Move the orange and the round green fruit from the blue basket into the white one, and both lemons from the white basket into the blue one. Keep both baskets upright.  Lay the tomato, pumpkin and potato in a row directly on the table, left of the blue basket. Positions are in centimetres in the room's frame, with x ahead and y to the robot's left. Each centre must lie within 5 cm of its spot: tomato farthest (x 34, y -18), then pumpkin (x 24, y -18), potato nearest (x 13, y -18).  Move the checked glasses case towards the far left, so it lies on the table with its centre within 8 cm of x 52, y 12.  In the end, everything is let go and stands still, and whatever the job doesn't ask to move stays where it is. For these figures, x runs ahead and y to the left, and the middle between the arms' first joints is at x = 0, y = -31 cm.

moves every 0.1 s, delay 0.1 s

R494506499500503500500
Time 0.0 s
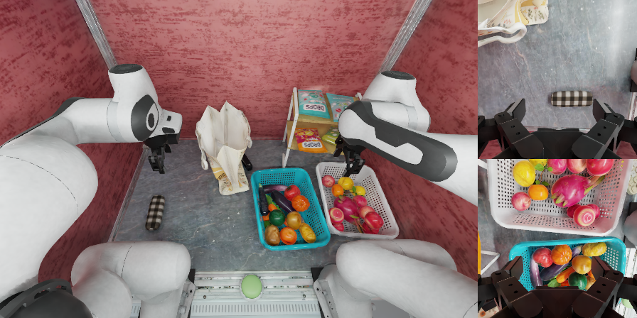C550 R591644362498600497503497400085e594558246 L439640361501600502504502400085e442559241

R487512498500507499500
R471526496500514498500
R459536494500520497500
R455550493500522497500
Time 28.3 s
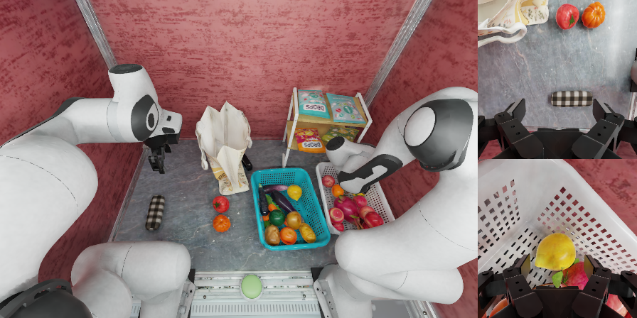C550 R640704376558581492549458423067e602558313 L439640361501600502504502400085e442559241

R507509501
R507508499
R504504500
hold
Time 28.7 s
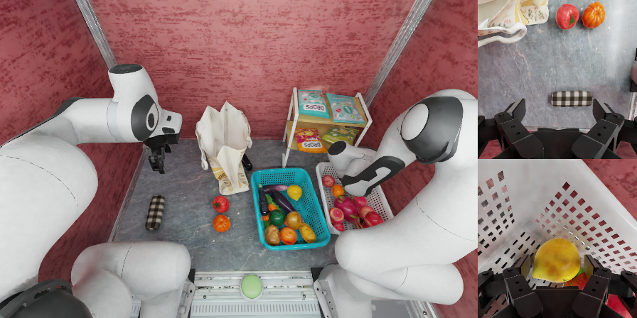C550 R643709376558581493549458423067e605560317 L439640361501600502504502400085e442559241

hold
hold
hold
R500499499500500500460
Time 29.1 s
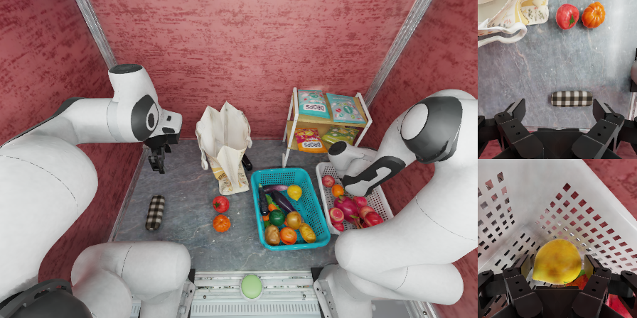C550 R643709376558581493549458423067e605560317 L439640361501600502504502400085e442559241

R500500499500500500460
R500500499500500500460
R501500500500500500460
R500496500500500500460
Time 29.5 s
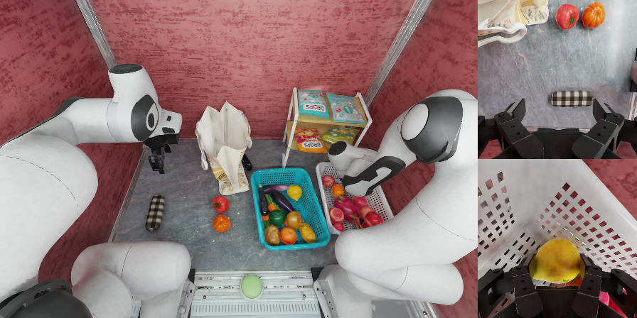C550 R643709376558581493549458423053e605560317 L439640361501600502504502400085e442559241

R499492501500500500460
R498484501500500500460
R497479501
R492467500
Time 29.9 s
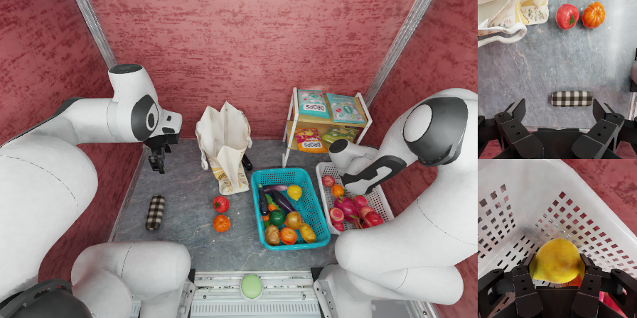C550 R643704377558581493549459423052e603558313 L439640361501600502504502400085e442559241

R486458500499500501490
R468457491498498503490
R454463483497496505490
R444471476497495506490
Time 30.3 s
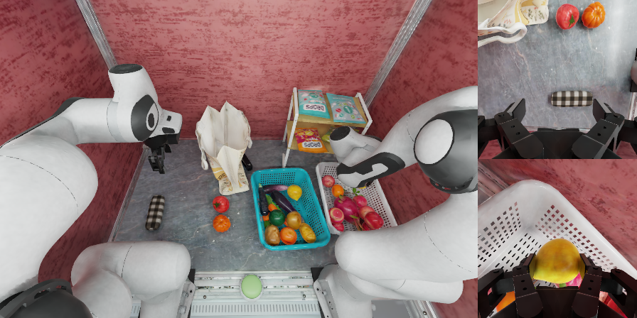C550 R634688375557582494552459425052e596553297 L439640361501600502504502400085e442559241

R443472476497495506490
R441476475497494506490
R440479475497494506490
R439483475497494506490
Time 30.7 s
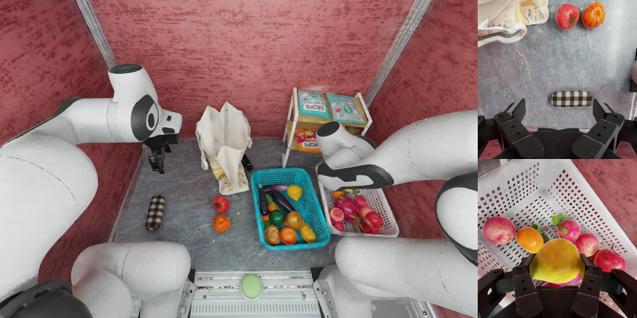C550 R610677365550586496562461432052e589551274 L439640361501600502504502400085e442559241

R439486475496494506490
R438495476497494507490
R438502476497494507490
R448525486498495505490
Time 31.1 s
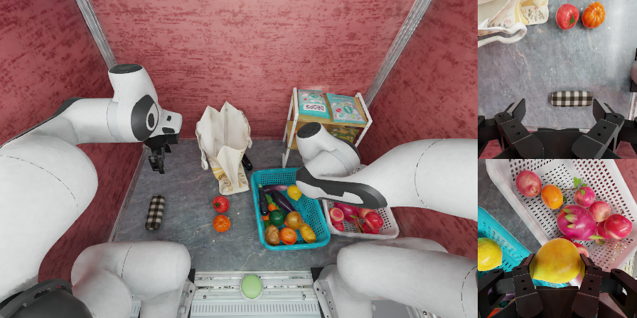C550 R584673355543590497571464440052e589553262 L439640361501600502504502400085e442559241

R456543495498496504490
R475559509498498503490
R490558516
R500545518
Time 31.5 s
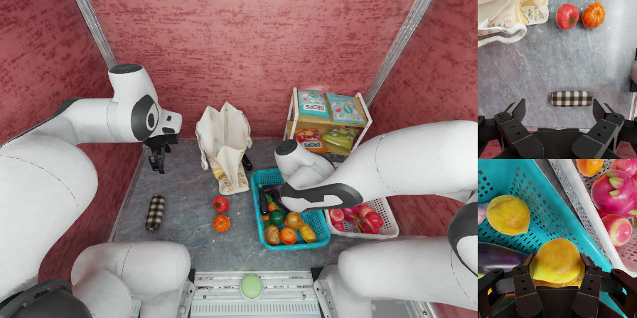C550 R569691353539592496576466444052e586551279 L439640361501600502504502400085e442559241

R498536514
R498523510
R499518507
R500512505
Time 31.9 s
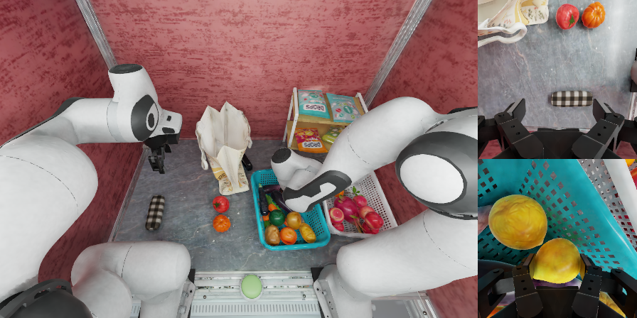C550 R569705358539592496576466444052e584554300 L439640361501600502504502400085e442559241

R499510504
R499505503
R499502502
hold
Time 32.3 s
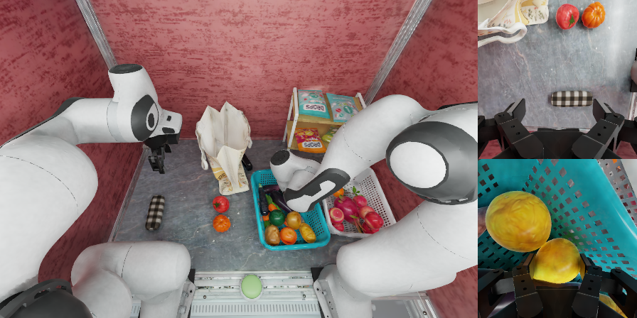C550 R569708359539592496576466444052e584555305 L439640361501600502504502400085e442559241

hold
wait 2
R500500500500500501514
R500500500500500501511
R499496500500500500511
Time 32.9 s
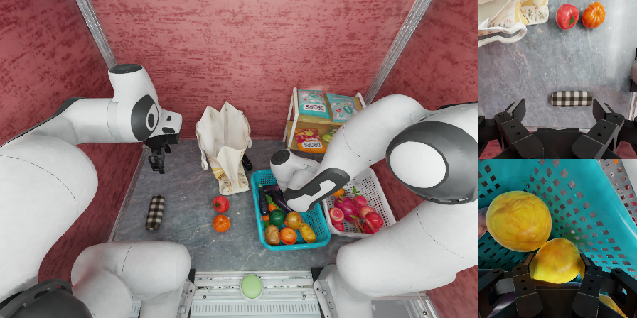C550 R569708359539592496576466444055e584555305 L439640361501600502504502400085e442559241

R497492500500500500505
R493483500
R491478499
R483466497500503500500
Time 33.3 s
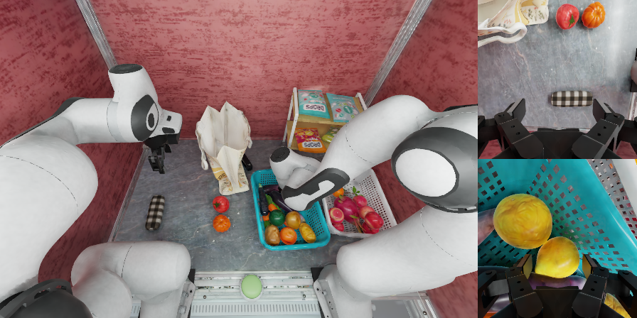C550 R567704359538592497576467444063e584554300 L439640361501600502504502400085e442559241

R475458495501506501500
R461454487502515504500
R453456478503524505500
R449462473502529505500
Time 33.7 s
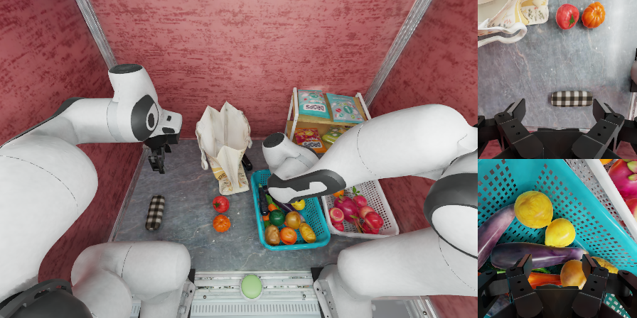C550 R552685354532594492563473427063e584551282 L439640361501600502504502400085e442559241

R448463473501530505500
R466492477500522504500
R485520481500514502500
R501534488500507501500
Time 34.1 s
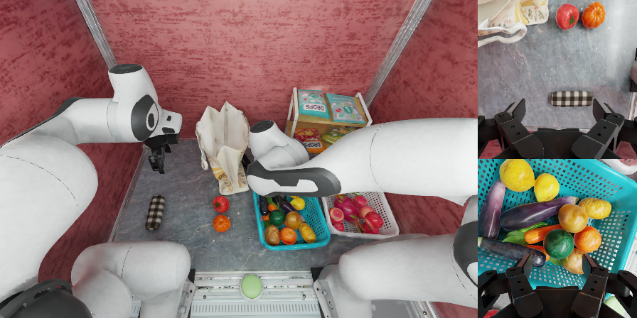C550 R537677345524596485538476411063e584551275 L439640361501600502504502400085e442559241

R502524496
R501506501
hold
hold
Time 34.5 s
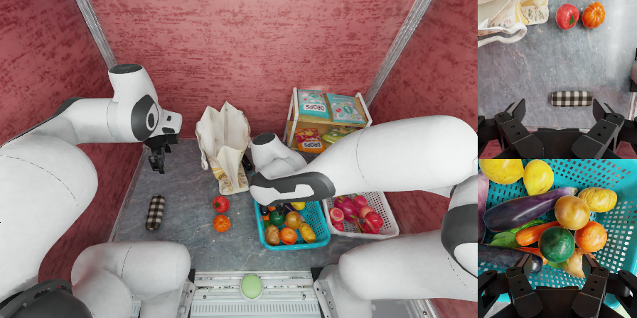C550 R538685343522596484535476409063e583551280 L439640361501600502504502400085e442559241

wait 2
R502511499500500499517
R505520497500501499517
R508534495500501500514
R510538495501500500505
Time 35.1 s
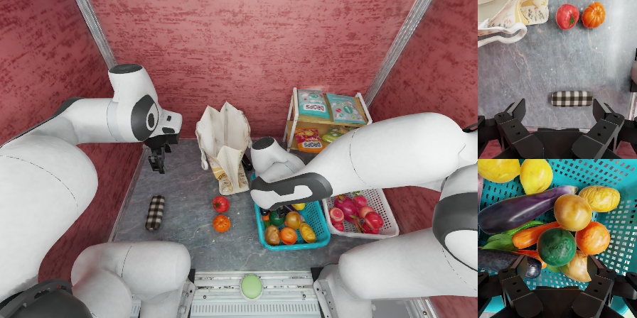C550 R539691342523596483534476409077e581552284 L439640361501600502504502400085e442559241

R508532496
R505522497
R503511499
R503509498
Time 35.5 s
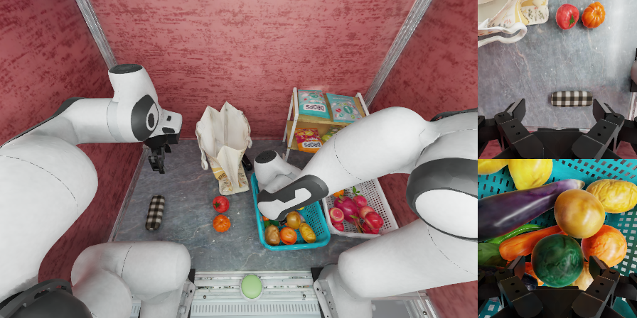C550 R542703340523596484534476409079e580553294 L439640361501600502504502400085e442559241

R502506499
R501502501
hold
hold
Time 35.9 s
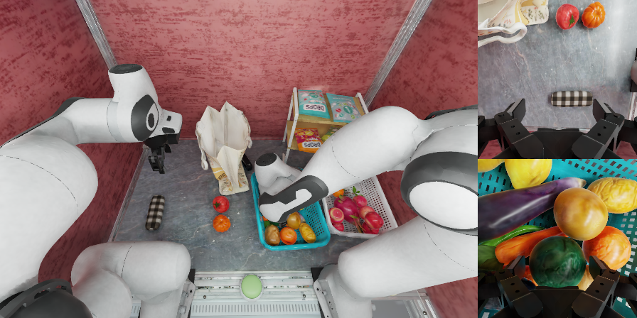C550 R543705340523596484534477409079e579553296 L439640361501600502504502400085e442559241

hold
hold
R501500500500500500460
R501500500500500500460
R501500500500500500460
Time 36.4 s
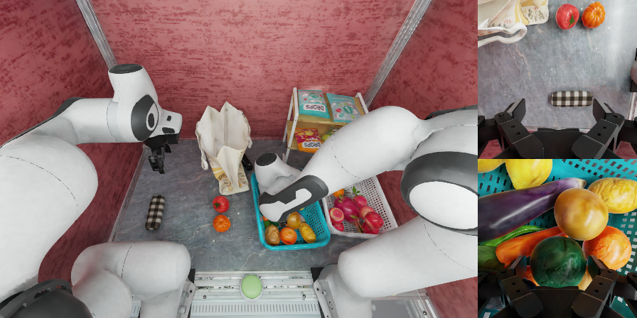C550 R543705340523596484534477409072e579553296 L439640361501600502504502400085e442559241

R501500500500500500460
R500496500500500500460
R498492501500500500460
R496483503500500500460
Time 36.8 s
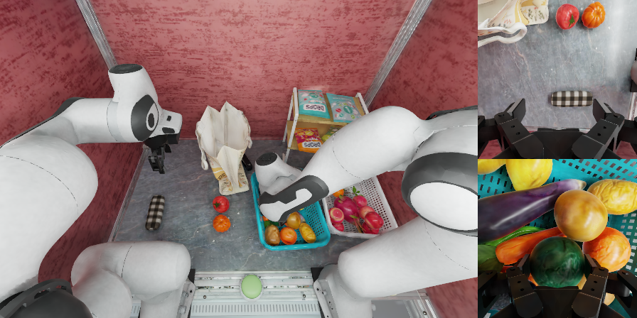C550 R543704340523596484534477409063e580553294 L439640361501600502504502400085e442559241

R494477504
R497464508
R500455510
R524457517501500500490
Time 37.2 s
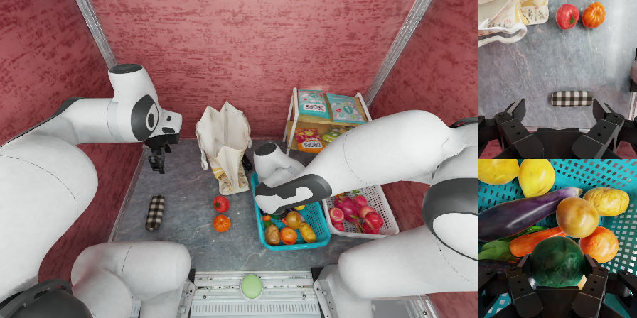C550 R542692343524596485534477409062e582552284 L439640361501600502504502400085e442559241

R545465520
R563480521502500500490
R564485522
R563489521503499499490
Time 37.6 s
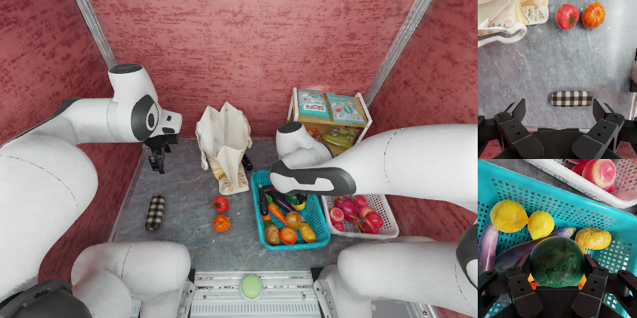C550 R561679352524596487534479408062e587551270 L439640361501600502504502400085e442559241

R564490522
R565492522503500499490
R565494522503500499490
R565498522503499499490
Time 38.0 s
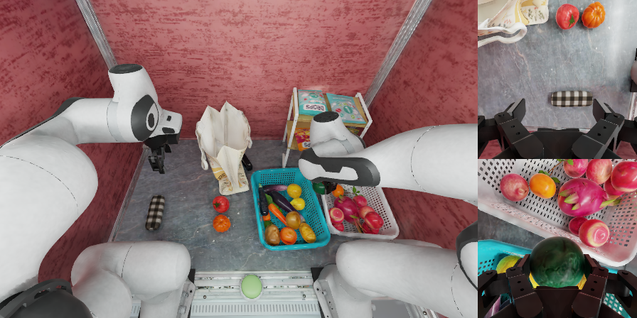C550 R588674362525596491534482408062e588552267 L439640361501600502504502400085e442559241

R564501522502499499490
R564506524502499499490
R565508525503500499490
R562519522
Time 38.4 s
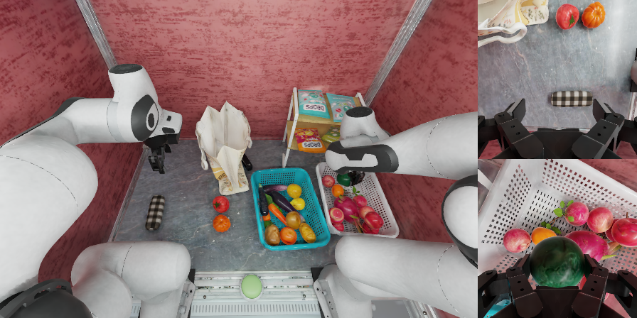C550 R616675372527596495534486407062e591551275 L439640361501600502504502400085e442559241

R559528520502499499490
R545543516
R535551512502500500490
R519548507
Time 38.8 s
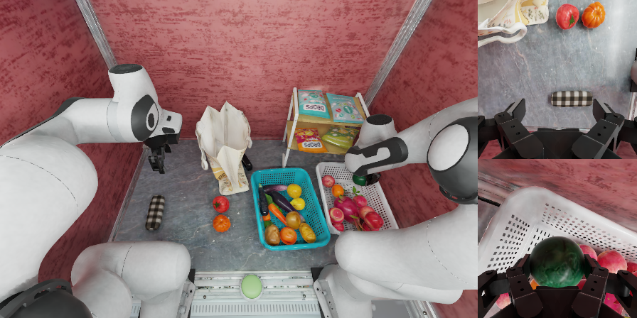C550 R638689379527596497535488407062e598552294 L439640361501600502504502400085e442559241

R511540505
R505526503
R504519502
R503513502
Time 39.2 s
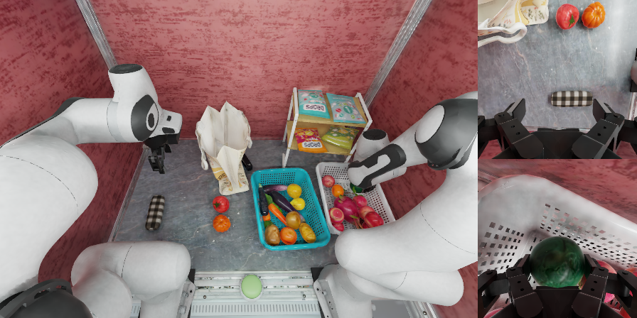C550 R642704380527596498535488407062e605557309 L439640361501600502504502400085e442559241

R502510501
R501506501
R501502501
hold
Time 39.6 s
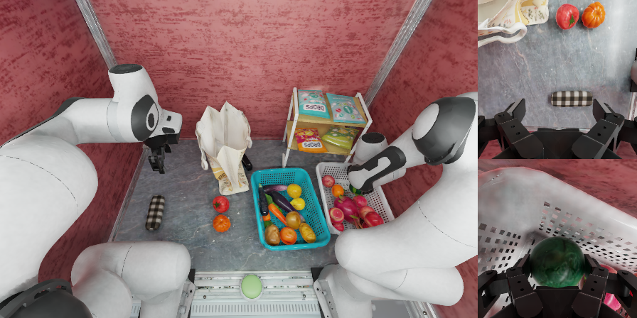C550 R643707380527596498535488407062e607558312 L439640361501600502504502400085e442559241

hold
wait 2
R500501501500500500514
R500500501500500500511
R499497501500500500511
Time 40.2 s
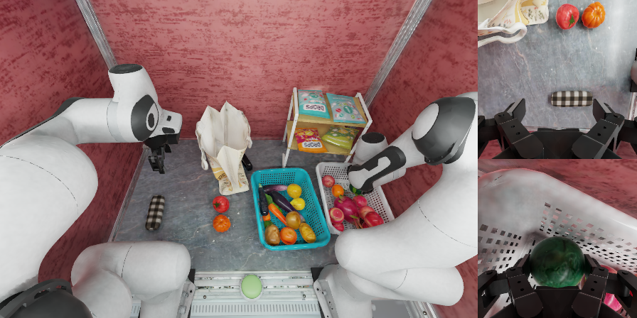C550 R643707380527596498535488407065e607558312 L439640361501600502504502400085e442559241

R498493500500500500505
R495484500
R493477499
R484467496
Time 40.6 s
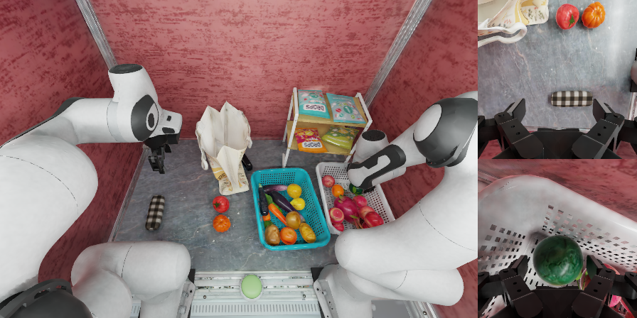C550 R641701381527596499535489407073e604556307 L439640361501600502504502400085e442559241

R477461493498499500500
R458464484495499500500
R445471477492499500500
R436480472491498500500
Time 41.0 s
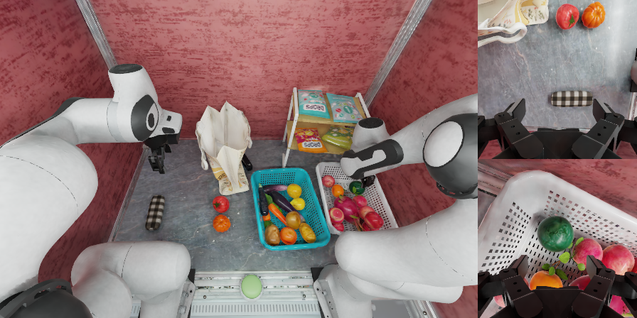C550 R629689377528596495536484408073e597552293 L439640361501600502504502400085e442559241

R439481473492499500500
R440483473492499500500
R439485473491499501500
R437487473491499501500
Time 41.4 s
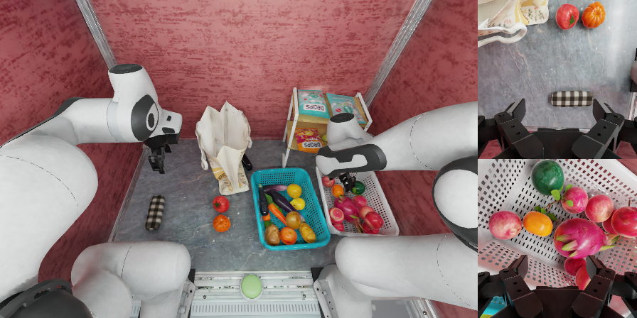C550 R603681365529594484538473412073e590551280 L439640361501600502504502400085e442559241

R438488473491499500500
R437492473492499500500
R437495473491499500500
R437499473491499501500
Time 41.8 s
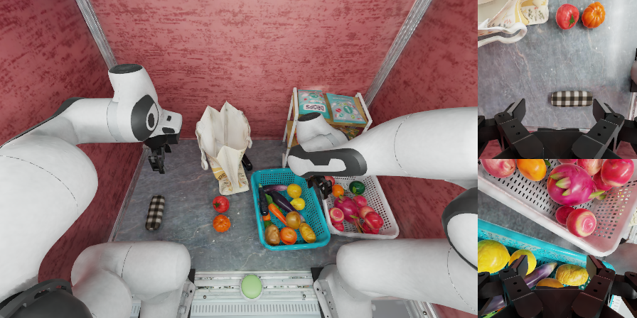C550 R577677353530592473540462416073e587551276 L439640361501600502504502400085e442559241

R437501474491499501500
R439506473491499501500
R441509471491499500500
R467524473494500500500
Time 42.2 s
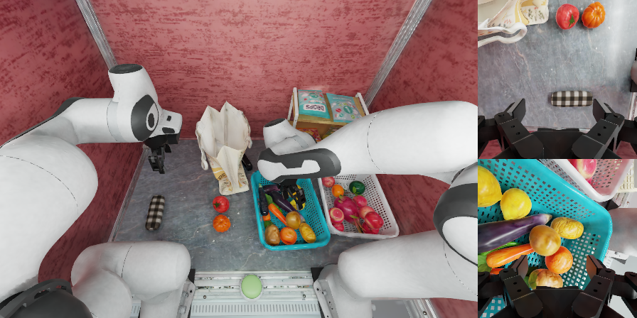C550 R551679341530588462542452423073e584551283 L439640361501600502504502400085e442559241

R491534475497500500500
R509531483
R505520490
R500505498
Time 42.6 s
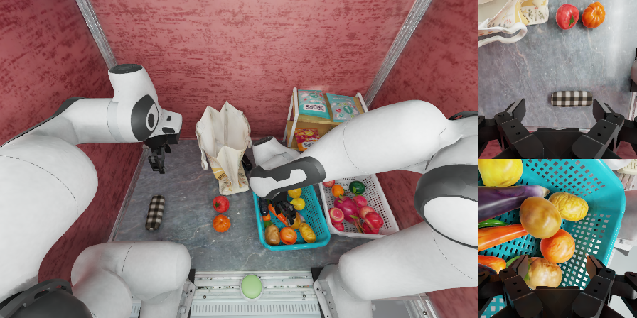C550 R547690332531586459542449425073e581552290 L439640361501600502504502400085e442559241

R500502499
hold
hold
R503509494500500500505
R506518490499500501505
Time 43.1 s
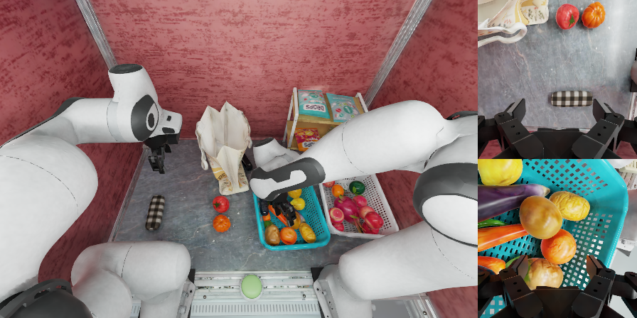C550 R547691331530586459542449425074e581552291 L439640361501600502504502400085e442559241

R510530484
R511535483
R510528486
R507520491
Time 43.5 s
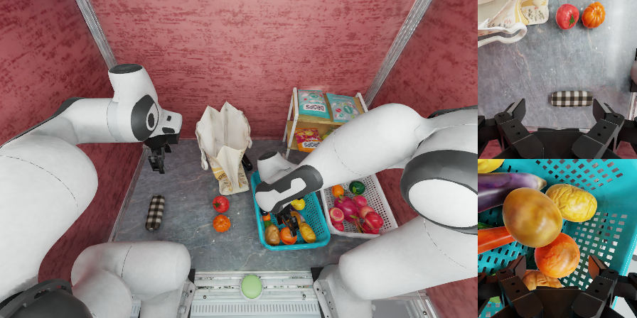C550 R551703325530586458543448426078e580553296 L439640361501600502504502400085e442559241

R504510496
R504509497
R502505498
R501502500
